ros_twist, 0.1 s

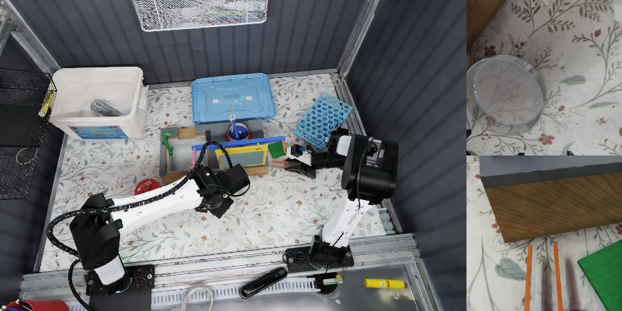R 317 -268 28, 23 80 -56, 97 -24 6, 30. L 188 1 89, 21 2 -98, -70 -70 -17, 24. Camera -91 -49 923, 46 -3 -89, -10 -99 -2

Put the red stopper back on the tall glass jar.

right_twist: {linear: {x: -0.008, y: 0.000, z: -0.022}, angular: {x: 0.01, y: 0.07, z: 0.01}}
right_gripper: {position: 0.031}
left_twist: {linear: {x: 0.000, y: 0.000, z: 0.000}, angular: {x: 0.00, y: 0.00, z: 0.00}}
left_gripper: {position: 0.024}
